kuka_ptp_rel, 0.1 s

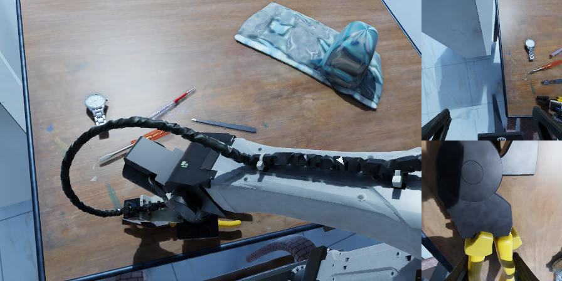R joints 47 91 49 -51 6 -31, 170 -68 21, 3 -10 -99, 98 -20 5, 48. L joints 12 77 99 -85 6 11, 273 268 310, 47 -1 -88, -1 -100 0, 93. Camera 65 21 568, 40 -25 -88, -26 -95 15

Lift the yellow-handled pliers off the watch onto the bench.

R: PTP_REL {A1 0.08, A2 0.08, A3 -0.01, A4 0.06, A5 0.12, A6 0.06}
R: GRIP(4.1)
